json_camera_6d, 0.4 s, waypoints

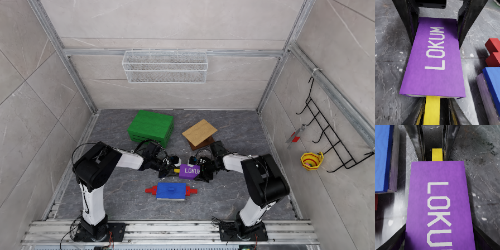R 48 248 916, -67 42 62, 11 -76 64, 70. L -55 248 922, 82 42 39, -6 74 -66, 30. Camera 877, 1 -65 -76
{"right": {"position": [0.048, 0.248, 0.916], "rotation": [-0.738, -0.493, -0.462, 0.112, -0.763, 0.636], "gripper": 0.070}, "left": {"position": [-0.055, 0.248, 0.922], "rotation": [0.568, -0.522, -0.636, -0.060, 0.745, -0.665], "gripper": 0.030}}

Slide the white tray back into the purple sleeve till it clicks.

{"right": {"position": [0.051, 0.253, 0.917], "rotation": [-0.751, -0.487, -0.447, 0.110, -0.759, 0.641], "gripper": 0.062}, "left": {"position": [-0.065, 0.240, 0.919], "rotation": [0.563, -0.520, -0.642, -0.059, 0.750, -0.659], "gripper": 0.030}}
